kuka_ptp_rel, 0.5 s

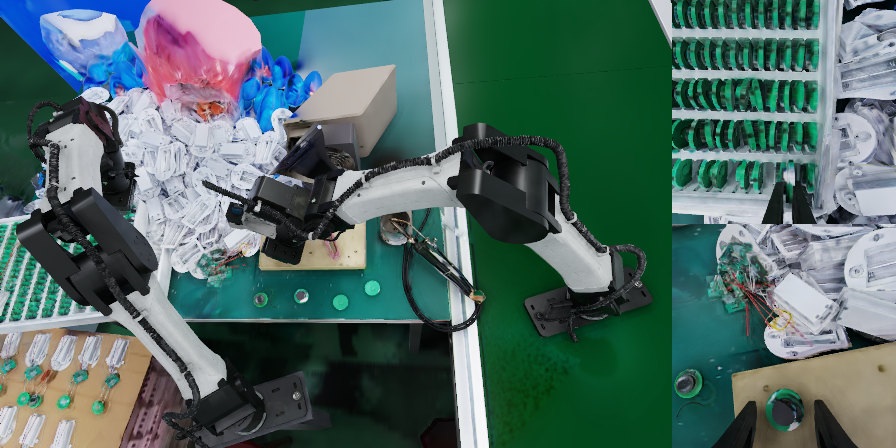R joints 61 128 98 -23 0 0, 274 190 56, 29 52 -80, 88 -48 1, 41. L joints 12 126 114 -69 -23 -65, 437 468 110, 6 41 -91, 98 -19 -2, 7. Camera -105 58 755, 48 1 -88, -27 -95 -15

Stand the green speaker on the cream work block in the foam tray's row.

R: PTP_REL {A1 -0.02, A2 0.12, A3 -0.01, A4 0.17, A5 -0.01, A6 -0.02}
R: GRIP(42.1)
L: PTP_REL {A1 0.05, A2 0.09, A3 -0.92, A4 0.94, A5 0.10, A6 0.03}
L: GRIP(1.2)
